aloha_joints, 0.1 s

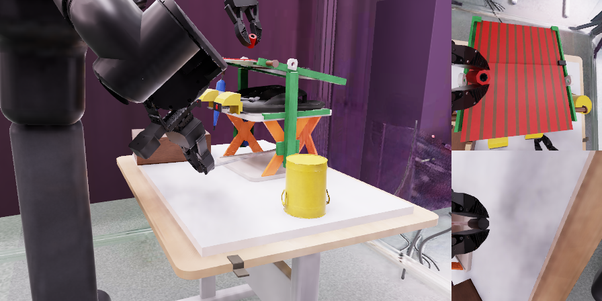R joints -29 -53 66 -132 90 -34 60, 307 -75 62, 48 27 -84, -41 91 6, 18. L joints -96 44 -77 -101 16 59 -78, 534 138 363, 15 -32 -93, -99 -6 -14, 23. Camera 0 -954 336, 37 90 -24, 92 -38 0
[-1.684, 0.763, -1.344, -1.759, 0.287, 1.032, -1.353, 0.24, -0.500, -0.922, 1.145, -2.305, 1.573, -0.591, 1.051, 0.19]

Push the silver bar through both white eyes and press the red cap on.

[-1.684, 0.763, -1.344, -1.759, 0.287, 1.032, -1.353, 0.00, -0.568, -1.036, 1.130, -2.364, 1.588, -0.697, 0.865, 0.00]
